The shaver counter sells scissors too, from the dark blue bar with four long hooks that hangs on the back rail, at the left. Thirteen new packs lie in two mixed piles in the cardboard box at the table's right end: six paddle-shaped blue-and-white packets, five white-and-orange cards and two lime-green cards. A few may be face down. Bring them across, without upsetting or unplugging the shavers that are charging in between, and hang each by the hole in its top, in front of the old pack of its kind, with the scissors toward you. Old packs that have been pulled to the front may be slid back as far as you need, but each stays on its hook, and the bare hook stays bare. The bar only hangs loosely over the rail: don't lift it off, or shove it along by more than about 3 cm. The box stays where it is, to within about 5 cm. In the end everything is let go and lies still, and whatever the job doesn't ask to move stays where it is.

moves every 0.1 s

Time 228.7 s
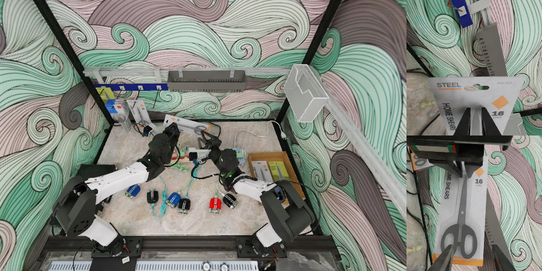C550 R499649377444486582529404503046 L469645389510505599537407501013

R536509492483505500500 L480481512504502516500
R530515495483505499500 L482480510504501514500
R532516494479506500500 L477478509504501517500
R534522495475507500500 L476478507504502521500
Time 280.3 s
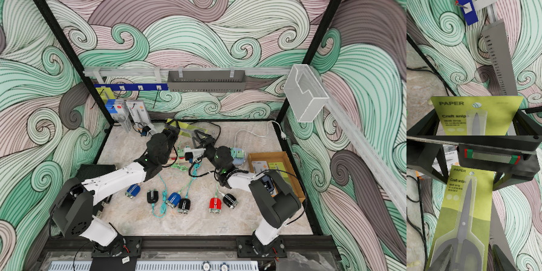C550 R493652380437484576527404501046 L466648390512510599540408505083

R529489485493502503500 L472468515507499505500
R529501489487503502500 L468463512508501508500
R528509490484503501500 L467461510508501509500
R529510490482504501500 L458457509509500510500
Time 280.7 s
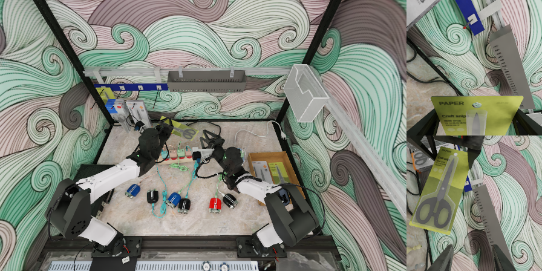C550 R502648377441488580528404506046 L456648394511514598552415507083

R529512491479504501500 L458456506509501512500
R528515492479505501500 L461458505509501512500
R530516492478506501500 L459459505509501513500
R529519491477506501500 L460460506509502514500
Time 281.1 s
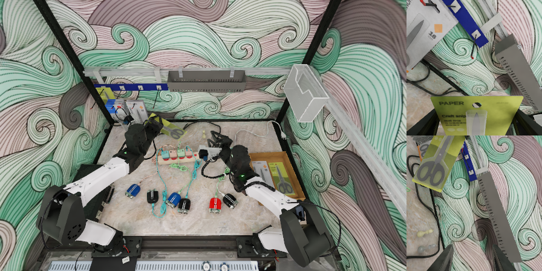C550 R510649375446501584529406519046 L443646396510517598565424507083

R529519492477507501500 L461459506509502514500
R529515491479507502500 L459457506510502515500
R529511492479508503500 L459454505510502515500
R529507492481509503500 L459453505511502515500
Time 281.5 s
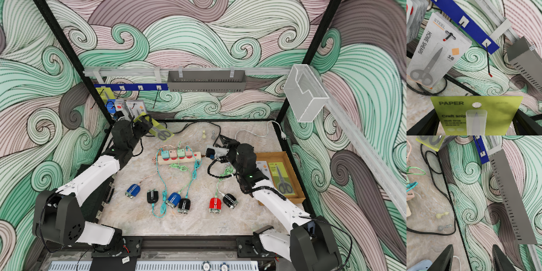C550 R518654373452516586530411533046 L432646398508521597576435508083

R528504491482509504500 L458452506511502516500
R528504490482509504500 L458452506511503516500
R529505490482510504500 L457453506510503517500
R529504490482510504500 L457455506510503517500
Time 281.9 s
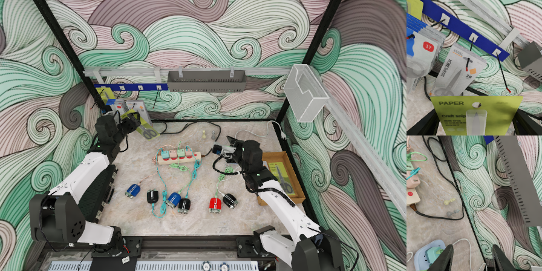C550 R528655371460530587535418545046 L415642400506523597586450506083

R528505489483511505500 L457459507509504518500
R528505488483511505500 L457463508509504519500
R528505488483511505500 L457473509508505519500
R529503488483512505500 L457480508507505520500
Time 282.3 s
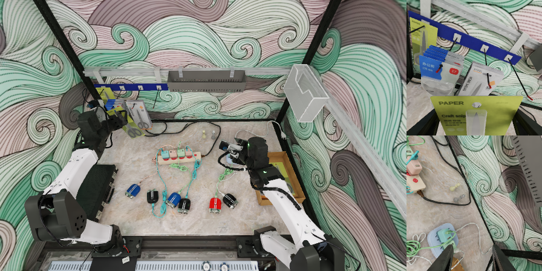C550 R537656370469543585542426553046 L401640401506524597594466503083

R527502487484512506500 L460484507507506519500
R525503486485512506500 L461487506508506518500
R525504486485512506500 L463489506510506517500
R525504487485512506500 L463492506510505517500
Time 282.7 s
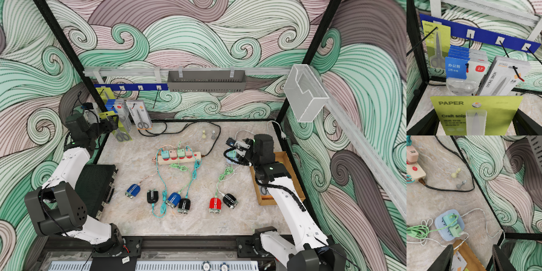C550 R545657368478553582551435556046 L388646402507528596598480499083

R518502489488509505500 L474487506511504514500
R518505490487510505500 L473490507511503512500
R520508489486511505500 L470493508511501511500
R523507489486512505500 L464497508511500510500
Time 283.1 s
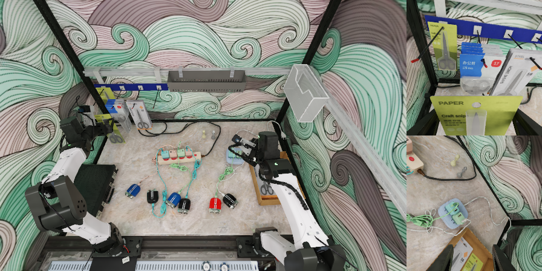C550 R551658366484562577558443558046 L380651402508528596599488496083

R527509488484514507500 L462497513510498509500
R529513486482516508500 L463493517511497508500
R530517485481518509500 L469483522512498507500
R529520483480519509500 L472472525513498507500
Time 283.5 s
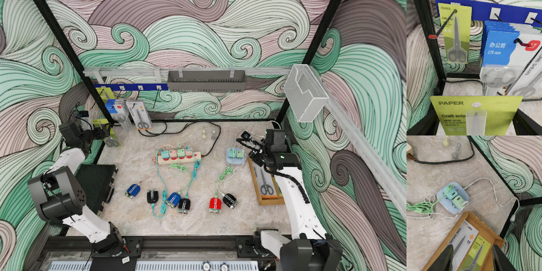C550 R561662364493573568570455555046 L371661405506532595599490497083

R529521482480519509500 L477461523514498507500
R529520483480520509500 L482458518515498506500
R529520483480520509500 L486462512513498505500
R528519482481521509500 L487466509512498505500
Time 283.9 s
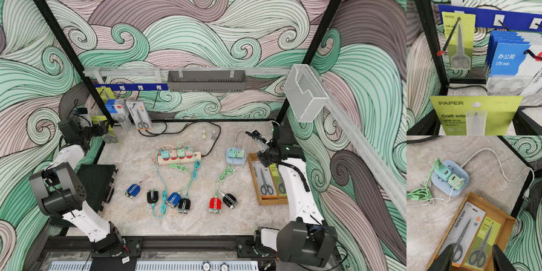C550 R572668362500584554582469548046 L369659409505529596600492497083

R528518482481521510500 L488468508511498504500
R528518481481521510500 L488468507511498504500
R528517482482521510500 L488468507511498504500
R526518481482521510500 L488468507511498504500
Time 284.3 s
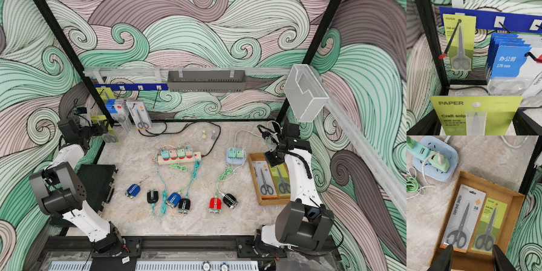C550 R581673360503591541592481535046 L369658410505528596600493497083

R515512483486515508500 L490470506510498504500
R513510484487514507500 L494478504508499503500
R511508485488513507500 L497488502505499501500
R514508486489514507500 L498495501
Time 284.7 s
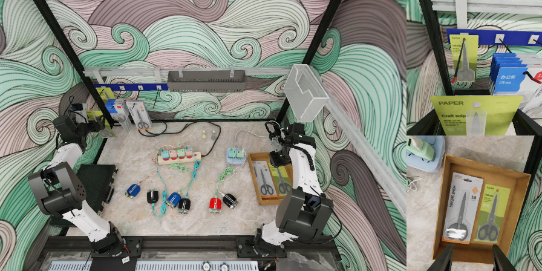C550 R588678357503596528597491522046 L366651411503520598600497498083

R510506487491511506500
R506505487491509505500
R504503489492508505500 L500503500
R505503490493508504500 L500503500
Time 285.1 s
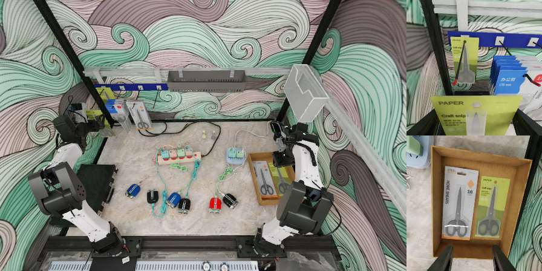C550 R591680356502598522599495515046 L366650411503519598600497498083

R506504489493508504500 L500503500
R505503489493508504500 L500503500
R505503490493508505500 L500502499
R504503490493507505500 L500502499
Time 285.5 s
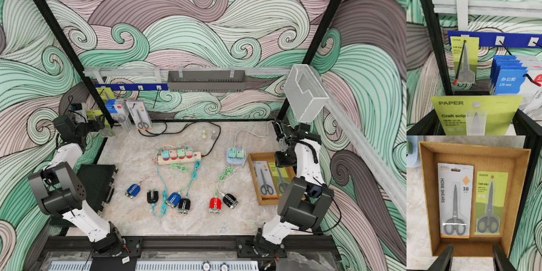C550 R594681356501598518600497509046 L366651411503519598600496498083

R501502490494506504500 L500502499
R498500490495504504500 L500502499
R497498491496503503500 L500502499
R497498492497503503500 L500502499
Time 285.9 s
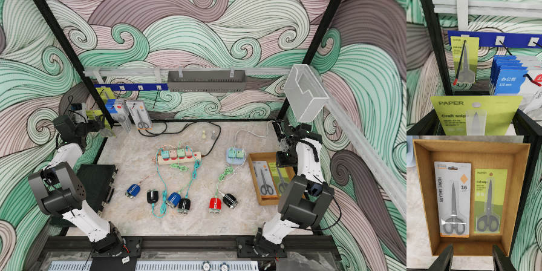C550 R595682355501599516600498507046 L366651411503519598600496498083

R497498492497503503500 L500502499
R497499492497503503500 L500502499
R497499494497502502500 L500502499
R497499496 L500502499
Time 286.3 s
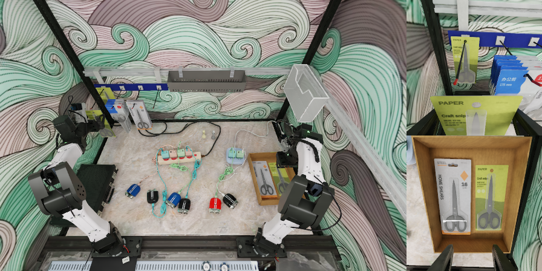C550 R595681354500599514600499505046 L366651411502519598600496498083

R498500498 L501502499
R498501499 L500502499
hold
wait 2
R497504501503500500495 L498500501
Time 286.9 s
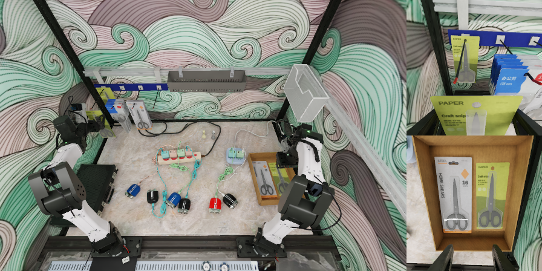C550 R595681353499599513600500505046 L366651411502519598600496498083

R495508501505500500495 L496500503
R490519501512501500500 L491500506500499501500
R486522503519501499500 L487500510
R484524507526501498500 L486498512501499501500
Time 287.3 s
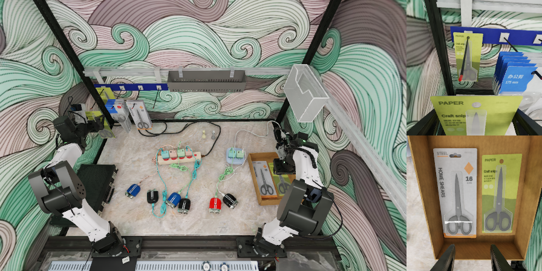C550 R592689350498599515600502503042 L364653412502520598600496499083

R484523516531501497500 L488494512
R485524522533500497500 L492492510503500502500
R485523525534499497500 L495491510503500502500
R492509527528499497500 L496491508503500502500
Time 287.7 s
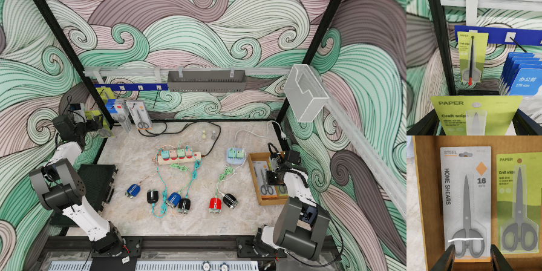C550 R585703347499593537600501502042 L361654414501521598600495500083

R495504527525499497500 L496490508503500502500
R498502527523499497500 L496489508503500502500
R495508519520499498500 L496489508503500502500
R495505515516499499500 L496491507503500502500
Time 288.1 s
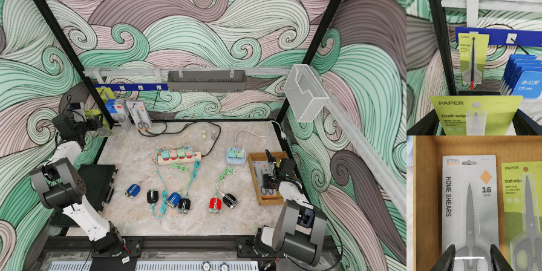C550 R583710350499587549600500501042 L361653415501520598600496500083

R498500516514498498500 L497492507
R500497516513498498500 L497492506
R499500513510498498500 L497491506503500502500
R498503509507499499500 L497490506503500502500
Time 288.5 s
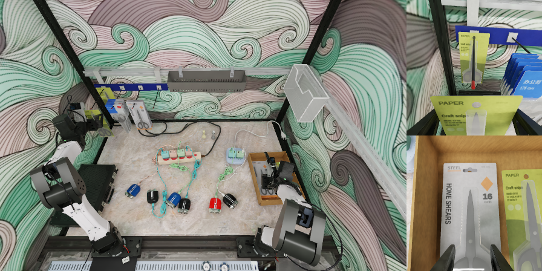C550 R583711352500583555600499501041 L360654416501520598600496500083

R498505508506499499500 L497489506503500502500
R498505506505499499500 L498491505503500502500
R498505506505499499500 L499494503
R498504506505498499500 L500498502
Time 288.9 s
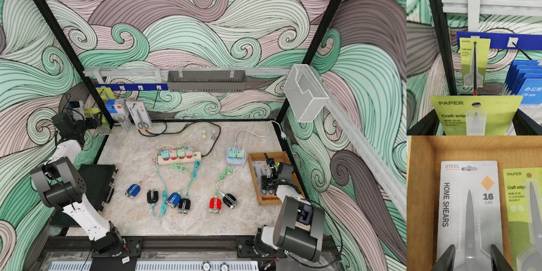C550 R583713352500583556600499501041 L360652417500518598600497500083

R498502505505498499500
R498499505504498499500
R498498505504498499500 L501498500
R498498504504499499500 L501498500
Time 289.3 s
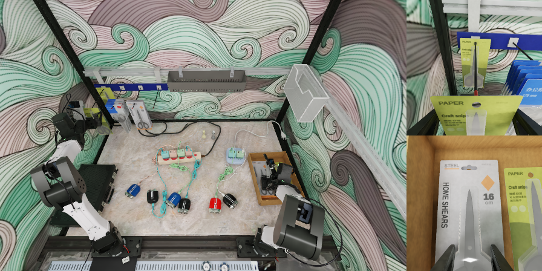C550 R583714353500582557600499501041 L359652417500518598600497500083

R498498504504498499500
R498498503503499500500
R498497503
R499498502
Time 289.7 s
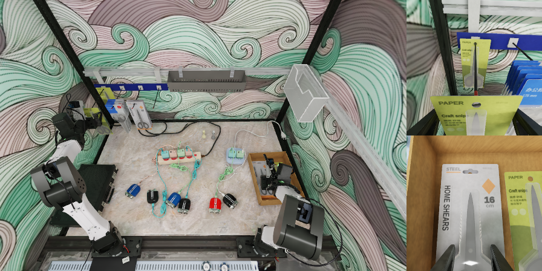C550 R583714354500581559600499502041 L359652417500518598600497500083

hold
hold
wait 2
R499501500 L500499501
R499502501499499500500 L500499502
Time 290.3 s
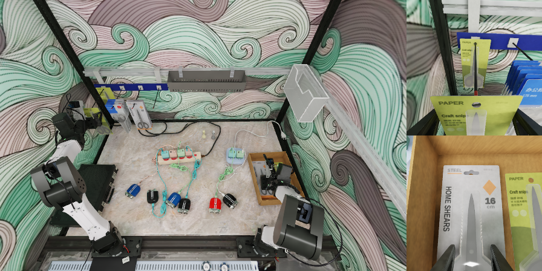C550 R582714354500580559600499502041 L359651417500518598600498500083

R499503501 L500499503
R499505502498499501500 L500501503
R499505502 L500503504499501499500
R499505502 L501506505
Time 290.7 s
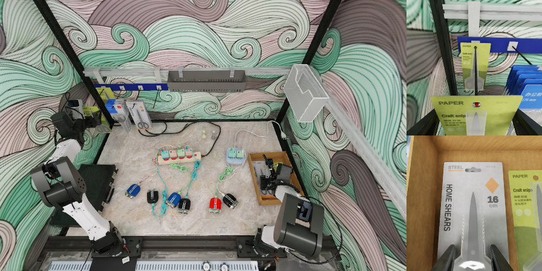C550 R582715353499581558600499503041 L359650417500516599600498500083

R500502503 L501507505
R501501503 L502506504
R501501503 L503506503
R501501502 L503506503
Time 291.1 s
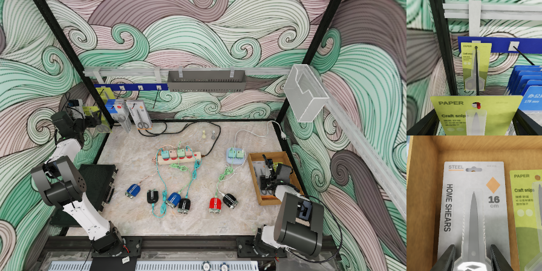C550 R582715354498581558600500503041 L359650418500516599600498500083

R501500502 L503506502
L503506502
L503505502
L503505502
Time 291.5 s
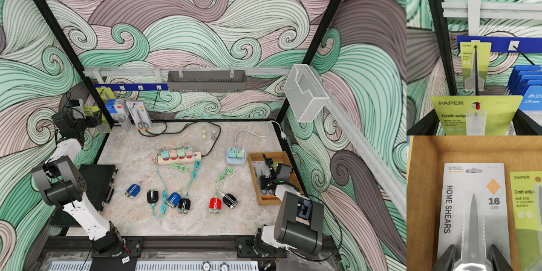C550 R582715354498581558600500503041 L359651419500517599600498500083

L502504501
L501503500
L500502499
hold
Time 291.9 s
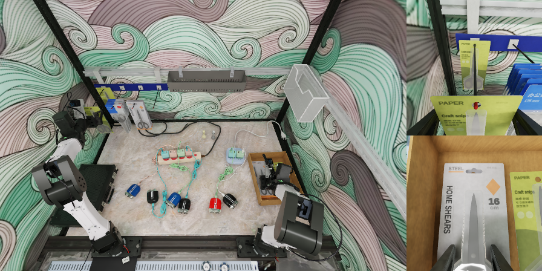C550 R582715354498581558600500503041 L360651419501518598600498500083

hold
hold
R501500499499500499495 L500502502
R501500499499500499495 L499504504
R501500500499501499490 L500505510500501500500
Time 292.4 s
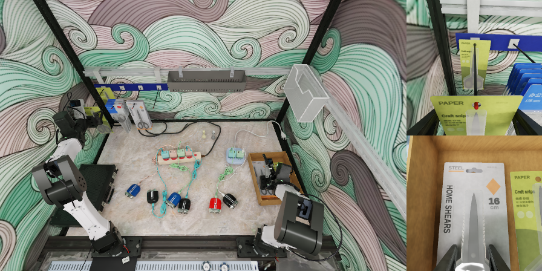C550 R582715354498582558600500504035 L359652419501518598600497500083

R501500500499501500490 L500505514
R500500500500501500490 L501505514500502500500
R500500500500501500490 L502503512
R500500500500500500490 L502504507
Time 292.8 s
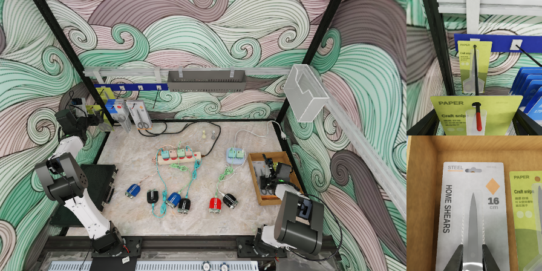C550 R582715354499582557600499503021 L359652424502517599600498499083

R500500500500500500490 L502503507500501500500
R500500500500500500490 L502503507
R500500500500500500495 L502503509501502500500
R500500500500500500495 L502503510
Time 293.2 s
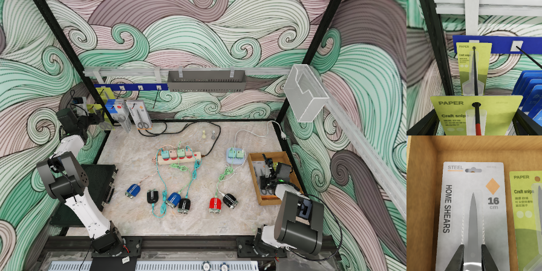C550 R582715354499582557600499503020 L359652426502516599600498498083

R500500500500500500495 L502503507
R500500500500500500505 L502503504
L502503502
L502504502
L502503501
L502503501
L502503501
L502503501
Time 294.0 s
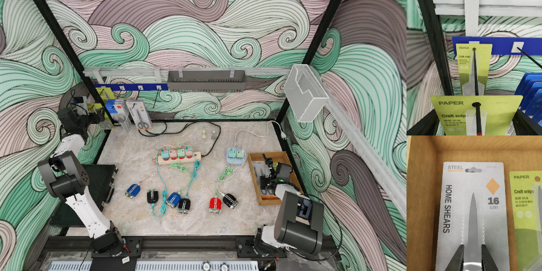C550 R582715354499582557600499503020 L359652427503516599600498497083

L502503501
L502503501
L502503500
L501503500
L501503500
L501503500
L501503500
L501503500
L501503500
L501503500
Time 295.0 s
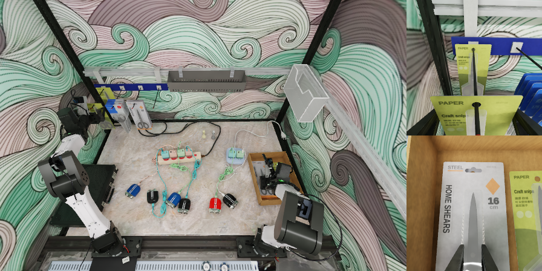C550 R582715354499582557600499503020 L359652427503515599600498497083

R500494500 L501503500499500500514
R500489500 L501503499499500500514
R500474500 L500502491499500500510
R500460501 L497499482
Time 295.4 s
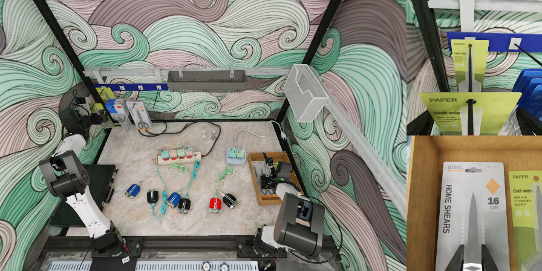C550 R582712354498583556600500503020 L361656427505518598600497495095

R500462502 L495496481
R497462500502498499500 L497482471504498502500
R493466495501497498500 L497466461507498503500
R492464495501496498500 L496460457509497504500
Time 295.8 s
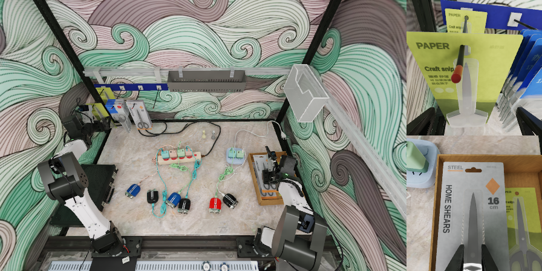C550 R582700355499581559600498504020 L363663420507524597600492495095

R491459499504493495500 L502457457510496503500
R490459501506491492500 L510461459510495500500
R489465500506490492500 L514468463508495499500
R488467501507490490500 L519468469508494496500
